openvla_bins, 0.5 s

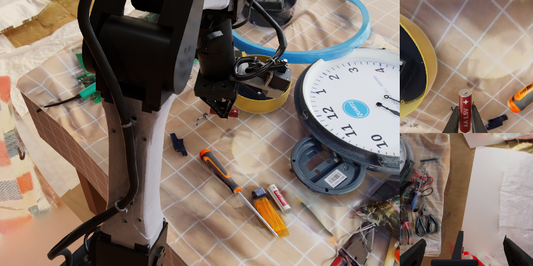R 473 129 375, 32 26 91, 76 50 -41, 92. L 41 -43 857, 14 67 73, -17 74 -65, 13. Camera 687, 0 -63 -78

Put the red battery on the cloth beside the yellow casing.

128 128 128 128 128 128 255 131 139 141 128 128 127 0
